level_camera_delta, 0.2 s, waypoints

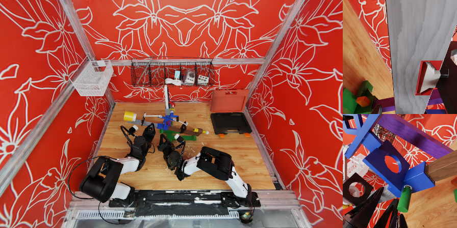R -63 726 446, -34 -13 93, 43 86 28, 0. L -132 712 506, 19 7 98, 35 -94 0, 39. Camera 881, -1 76 65, 100 1 0

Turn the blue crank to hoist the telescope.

R500501503500500499500 L501493504502500500501
